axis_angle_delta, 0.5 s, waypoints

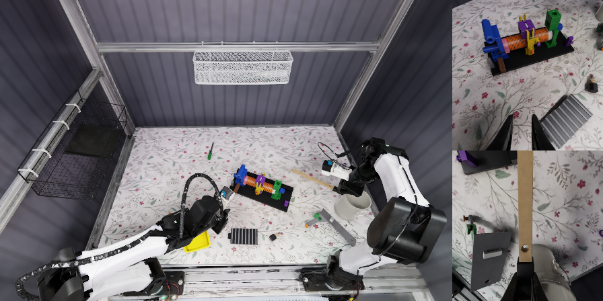R 269 -377 144, 10 15 -98, 81 -58 0, 16. L 205 59 138, 58 -54 -62, -70 -72 -3, 21. Camera -123 62 872, 63 -1 -78, -2 -100 0

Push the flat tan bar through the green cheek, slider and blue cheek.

right position: -2.7 0.8 -2.9; rotation: 0.17 -0.37 0.91 11.6; gripper: 0.0
left position: 0.0 0.0 0.0; rotation: 0.34 -0.93 -0.15 0.2; gripper: 2.1
